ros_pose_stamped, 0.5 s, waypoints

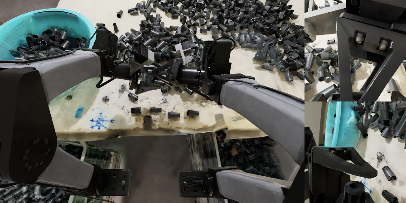R 335 -9 170, 34 87 -35, 13 -41 -90, 23. L 331 -6 160, 3 -95 -30, -100 0 -9, 78. Camera 52 2 563, 42 1 -91, 1 -100 -1
right_pose: {position: {x: 0.3348, y: -0.0093, z: 0.1700}, orientation: {x: -0.819, y: 0.040, z: -0.181, w: 0.543}}
right_gripper: {position: 0.0225}
left_pose: {position: {x: 0.3307, y: -0.0060, z: 0.1604}, orientation: {x: 0.552, y: -0.589, z: 0.441, w: 0.392}}
left_gripper: {position: 0.0782}

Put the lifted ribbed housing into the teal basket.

right_pose: {position: {x: 0.3353, y: -0.0093, z: 0.1705}, orientation: {x: -0.819, y: 0.039, z: -0.180, w: 0.543}}
right_gripper: {position: 0.0000}
left_pose: {position: {x: 0.3355, y: -0.0071, z: 0.1679}, orientation: {x: 0.543, y: -0.601, z: 0.460, w: 0.363}}
left_gripper: {position: 0.0687}
